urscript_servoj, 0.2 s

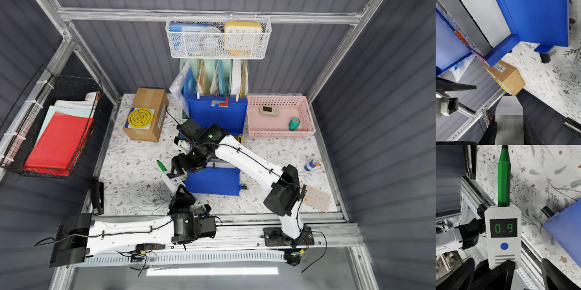R joints 50 120 117 -68 -36 26, 225 124 189, -29 59 -75, 39 -64 -66, 73. L joints -83 81 51 -70 -64 25, 171 131 152, 86 19 -47, -50 49 -72, 26. Camera 1 1 850, 46 -2 -89, -3 -100 1
servoj([0.8773, 2.0992, 2.0350, -1.1789, -0.6317, 0.4463]) # right
rq_move(53) # right
servoj([-1.4555, 1.4105, 0.8897, -1.2271, -1.1089, 0.4307]) # left
rq_move(183) # left

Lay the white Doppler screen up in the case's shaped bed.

servoj([0.8761, 2.1086, 2.0403, -1.1887, -0.6414, 0.4498]) # right
rq_move(52) # right
rq_move(255) # left
